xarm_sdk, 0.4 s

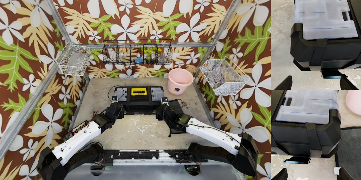R 261 -132 167, 73 5 -68, 8 -100 2, 69. L 272 188 171, 73 -3 -68, -5 -100 -1, 69. Camera -110 45 874, 62 1 -78, 0 -100 -2
right.set_servo_cartesian([261.5, -132.2, 167.0, 178.4, -47.1, 5.8])
right.set_gripper_position(635)
left.set_servo_cartesian([272.4, 187.7, 170.8, -179.3, -47.1, -3.2])
left.set_gripper_position(634)

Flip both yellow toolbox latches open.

right.set_servo_cartesian([264.5, -133.3, 166.5, 178.6, -47.5, 4.9])
right.set_gripper_position(641)
left.set_servo_cartesian([271.7, 190.5, 164.7, -179.0, -46.8, -3.3])
left.set_gripper_position(637)
